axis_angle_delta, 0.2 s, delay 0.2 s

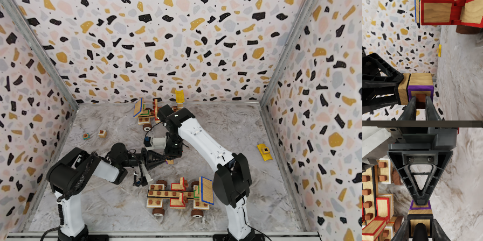R 300 -37 172, -2 26 -97, 100 0 -2, 30. L 300 -7 136, 1 -100 0, 0 0 -100, 13. Camera -118 -107 907, 63 2 -77, 0 -100 -3

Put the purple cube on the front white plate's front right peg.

right position: 0.0 -0.1 0.1; gripper: 4.5
left position: 0.0 0.0 -0.2; rotation: 0.45 0.89 -0.07 0.7; gripper: 0.0
